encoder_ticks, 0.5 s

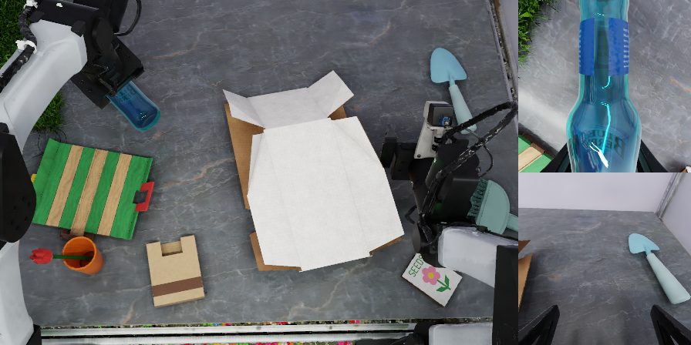R joints -3 87 19 44 2 -3, 376 -327 69, 91 -7 -41, -5 -100 6, 93. L joints -14 125 106 -60 -3 -59, 460 197 70, 21 1 -98, 69 -71 15, 52. Camera 0 -2 850, 36 -6 -93, -2 -100 5
2017,3043,2269,2546,2067,2018,93,1885,3467,3258,1369,2009,1379,52

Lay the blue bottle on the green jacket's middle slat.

2017,3043,2269,2546,2067,2018,93,1900,3264,3068,1397,2039,1617,11
